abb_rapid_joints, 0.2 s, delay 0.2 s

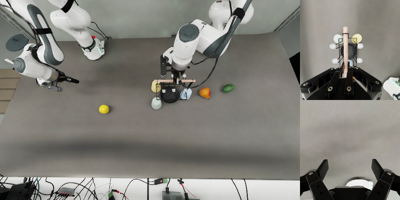R joints -1 -6 -10 -149 0 126 8, 345 -574 134, -29 8 -95, -30 -95 1, 88. L joints -21 5 -20 -117 2 120 49, 428 160 259, -2 1 -100, -100 1 2, 15. Camera 797 35 936, -34 -4 -94, 0 100 -4
T_ROB_R: MoveAbsJ [-0.7,-6.1,-9.6,-148.8,0.0,125.7,8.5], vmax, fine, tool0;
T_ROB_R: g_MoveTo 88.4;
T_ROB_L: MoveAbsJ [-20.6,5.0,-20.3,-116.6,1.8,120.3,48.7], vmax, fine, tool0;
T_ROB_L: g_MoveTo 15.2;

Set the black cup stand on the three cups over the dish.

T_ROB_R: MoveAbsJ [-10.9,1.8,-20.2,-140.8,-1.5,125.9,-3.0], vmax, fine, tool0;
T_ROB_R: g_MoveTo 87.9;
T_ROB_L: MoveAbsJ [-20.6,5.0,-20.3,-116.6,1.9,120.3,48.6], vmax, fine, tool0;
T_ROB_L: g_MoveTo 0.1;
